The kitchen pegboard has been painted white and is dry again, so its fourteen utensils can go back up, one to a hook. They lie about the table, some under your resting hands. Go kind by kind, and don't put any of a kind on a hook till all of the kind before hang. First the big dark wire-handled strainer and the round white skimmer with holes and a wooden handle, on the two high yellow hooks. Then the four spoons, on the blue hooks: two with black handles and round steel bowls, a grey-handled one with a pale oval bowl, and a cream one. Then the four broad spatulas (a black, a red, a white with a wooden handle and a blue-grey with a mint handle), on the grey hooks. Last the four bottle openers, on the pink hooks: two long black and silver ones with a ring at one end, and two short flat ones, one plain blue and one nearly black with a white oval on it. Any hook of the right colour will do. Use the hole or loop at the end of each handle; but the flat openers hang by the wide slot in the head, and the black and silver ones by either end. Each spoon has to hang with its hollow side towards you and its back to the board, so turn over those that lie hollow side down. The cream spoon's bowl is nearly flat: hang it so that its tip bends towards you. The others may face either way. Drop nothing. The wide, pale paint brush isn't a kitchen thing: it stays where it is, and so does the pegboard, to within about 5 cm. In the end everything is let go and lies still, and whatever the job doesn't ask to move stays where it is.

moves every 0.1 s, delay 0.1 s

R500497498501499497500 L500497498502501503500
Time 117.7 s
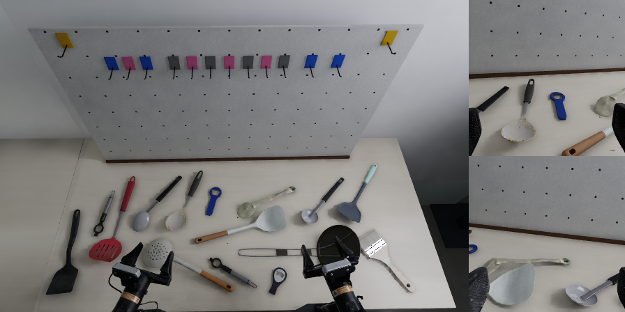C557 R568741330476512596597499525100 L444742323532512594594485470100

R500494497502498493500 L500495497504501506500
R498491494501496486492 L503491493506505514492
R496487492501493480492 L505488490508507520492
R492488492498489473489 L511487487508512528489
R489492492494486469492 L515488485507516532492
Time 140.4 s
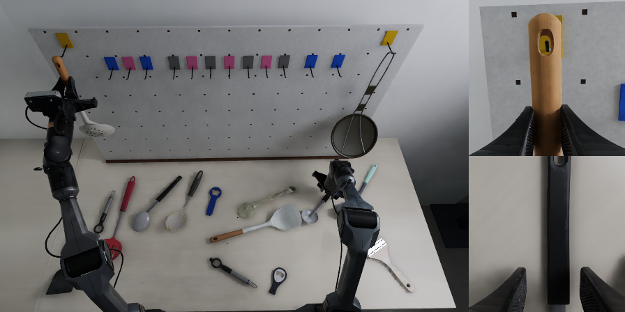C557 R599791395511599511573499431041 L388655410490483598600501510019

R503498500
R502499500
hold
hold
hold
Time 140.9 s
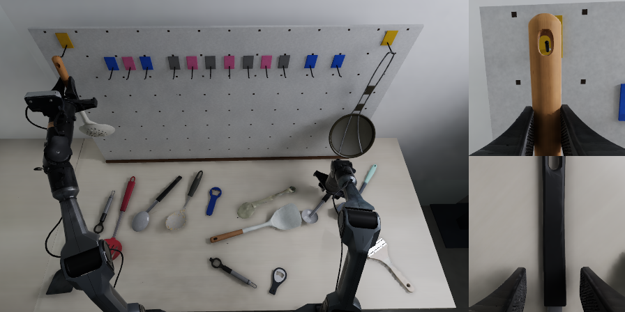C557 R600791395511599511572499431041 L388655410490483598600501510019

hold
hold
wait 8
R503500504502500499500 L500499502
R506501507503500498500 L499499504500500501490
R511505512505499497500 L499499506
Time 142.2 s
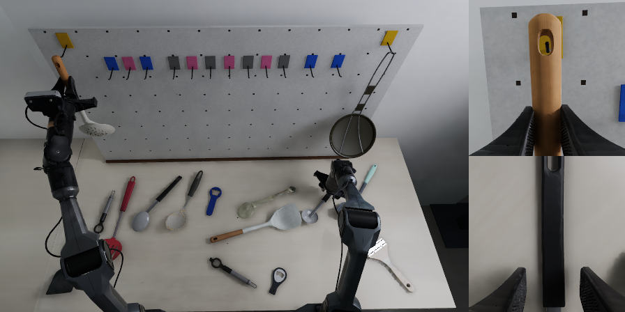C557 R600791395512599511573499431041 L388654410490482598599500510019

R515508517506498496500 L500501508499500503490
R513512516506498497495 L501502509
R510514512504499498495 L502503509
R505512508 L503503510
R502510506 L504503511
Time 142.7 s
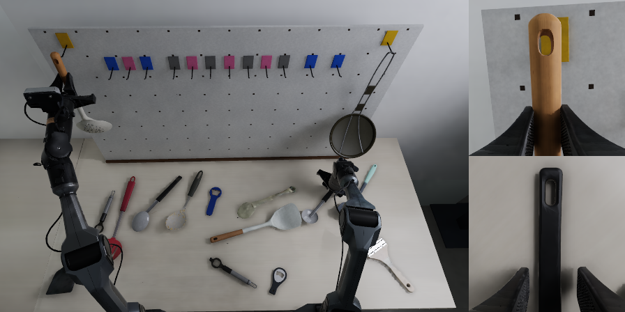C557 R605793399515597516574500432037 L386654413489482598599502511019

R500507504 L504504512
R500505504 L506507513
R500504503501500500463 L507509516498502500490
R500504503501500500463 L509510518498502500490
R500504503501500500478 L510512521497503499490
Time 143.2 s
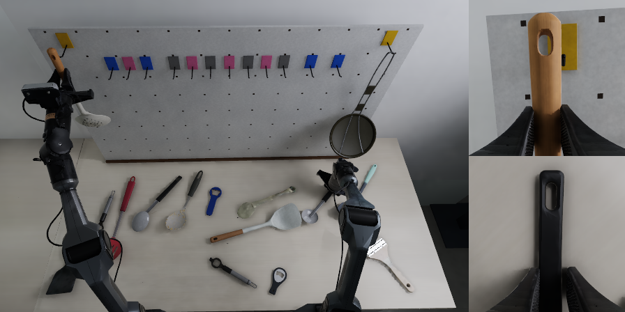C557 R605794400516597517574500432019 L385653416488480597599502513019

R500504503501500500484 L511511521497503499490
R500499502501500500484 L511510515497503500490
R500494502501500500484 L510510510498502500490
R499494501 L510508506498502501490
R499495501 L510507505498502501490
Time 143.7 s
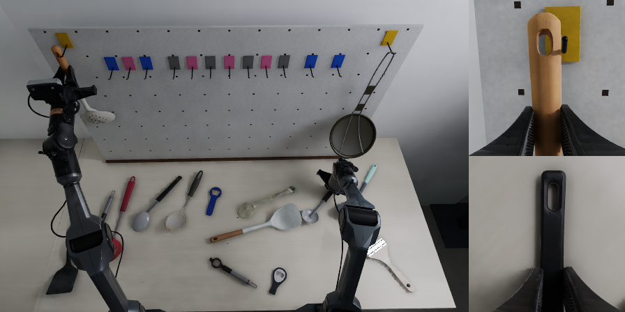C557 R605794400516597517574500432016 L385655421488481597599499512019

R499496500 L509507505498502501490
R499496500 L510507505498502501490
R499496500 L510507505498502501490
R499495500 L509507505498502501490
R499496500 L509506504498502501490
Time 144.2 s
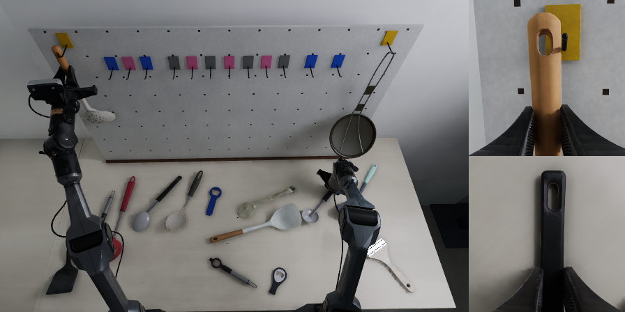C557 R605794400516597518574500432016 L385655421488481597599499512019

R500496500 L509505503498502501490
R500496500 L508505503498502501490
R499497499 L508504502498502501490
R499497499 L508503502
R500498500 L507502502
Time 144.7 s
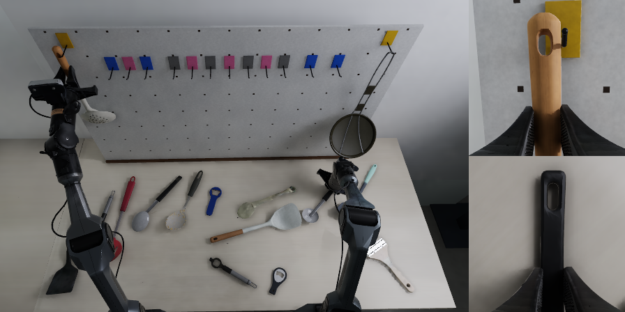C557 R605793401516597518574501432017 L385656422488481597599499512019

L506502502
L506501501
L506501501
L506501501
L505501501
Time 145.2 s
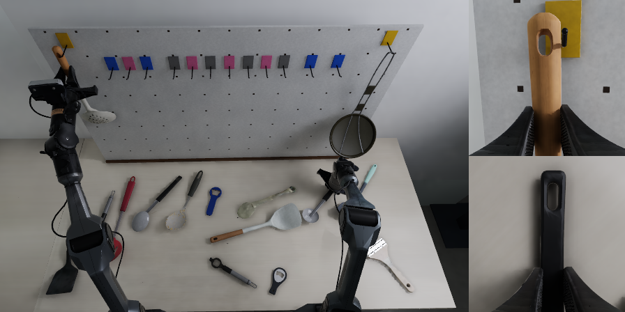C557 R605793400516597518574500432017 L385656422488481597599499513019

L505501501
L505501501
L505501501
L505501501
L505501501
L505501501
L505501501
L505501501
L505501501
L503501500
L501500499
L499499496
L497498493
L497498486
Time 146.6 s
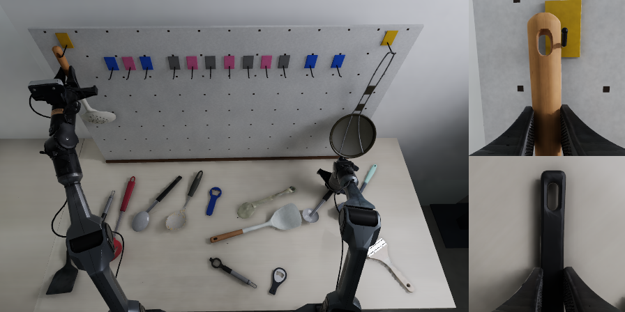C557 R605793400516597518574500432017 L385656421488482598599500512019

L497496481
L497493476
L497489473
L498485474502499501490
L498482475503498502490
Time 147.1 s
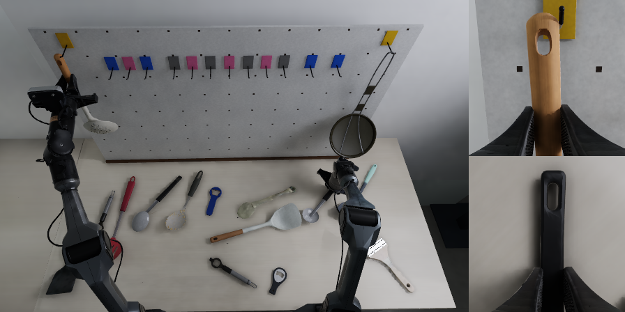C557 R605793400516597518574500432017 L386660417491487599600499509019

L499479480504497502490
L498476485506496501490
L486477488507494498490
L470483490507491496490
L463484490506489496490
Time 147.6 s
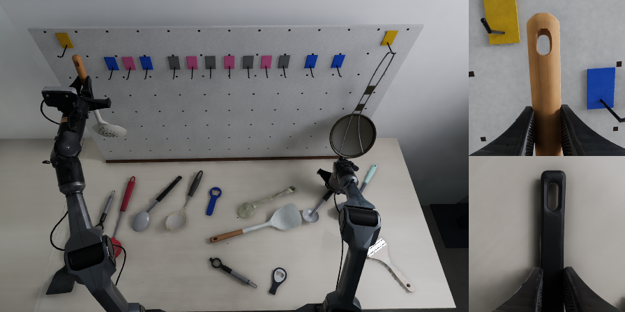C557 R605793400516597518574500432017 L397659415500488599600504500019

L463484490506489496490
L462485490506489495490
L463484490507490495490
L463484490507490495490
L467486491506491496490
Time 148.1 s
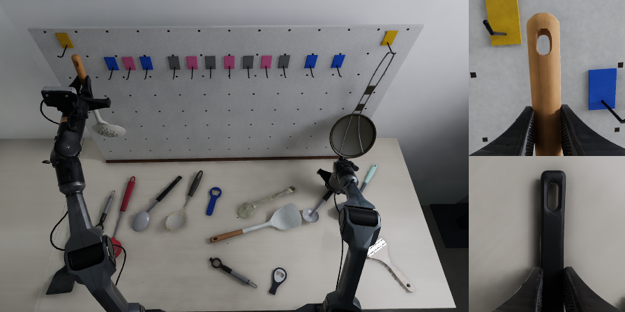C557 R605793400516597518574500432017 L396658415499488599600504502019

L474489493504492497490
L486493496503496498490
L494497498
L496499499
hold
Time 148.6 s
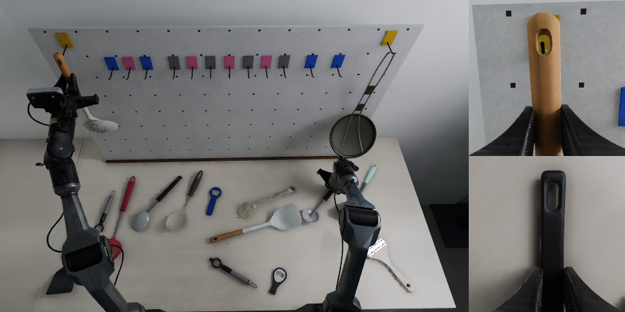C557 R605793400516597518574500432017 L388654413490482598600500510019

L502502501
L502502501
L502502501
L502502501
L502502501
L501502501
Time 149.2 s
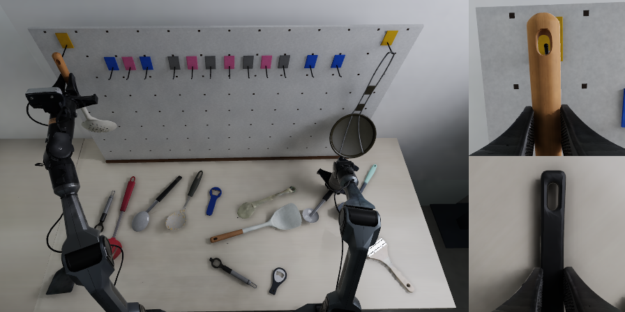C557 R605793400516597518574500432017 L388654413490482598600500510019

L501502500
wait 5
L500499500500500501490
L500498500500499502490
L500498501
L499498503500499503490
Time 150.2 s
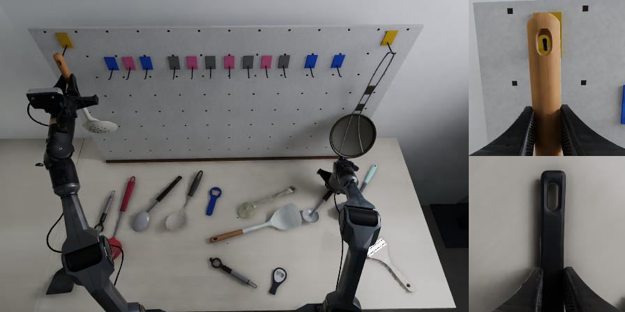C557 R605793400516597518574500432017 L388655413491483598600501510019

L499498505
L499500509
L499504512
L500505514
L502505515
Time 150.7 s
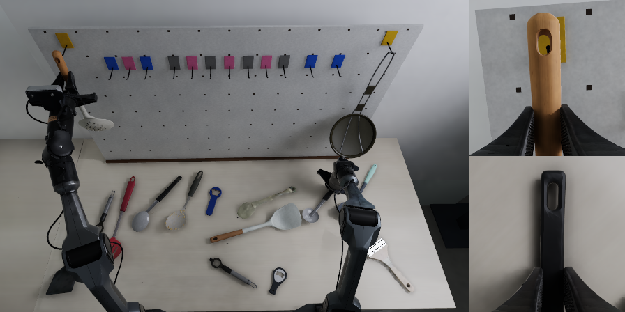C557 R605793400516597518574500432017 L387654415490482598599503511019

L503504516
L503505517500501498490
L503504518
L503506514500501497490
L503507510
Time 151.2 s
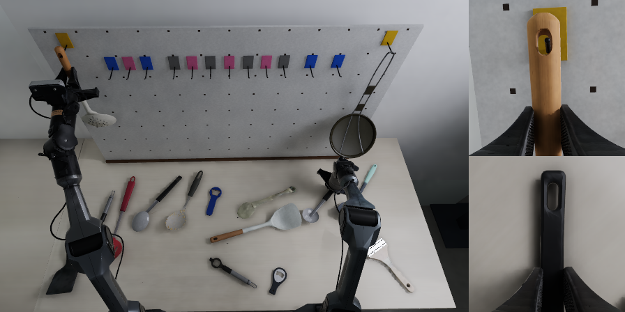C557 R605793400516597518574500432017 L387655420490482598599502510019

L502505506
L502502504
L502501503
L502501503
L502501503
L502501503
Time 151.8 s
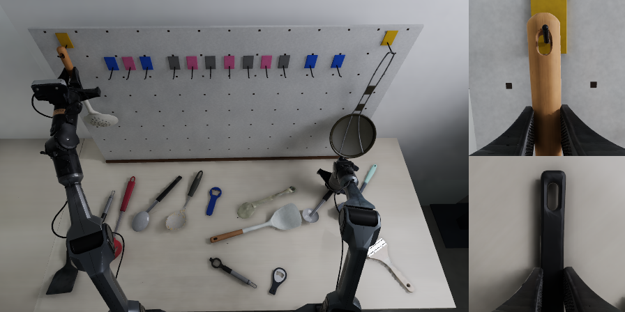C557 R605793400516597518574500432017 L387657422491483598600501510019

hold
hold
L499497499
L499497499
hold
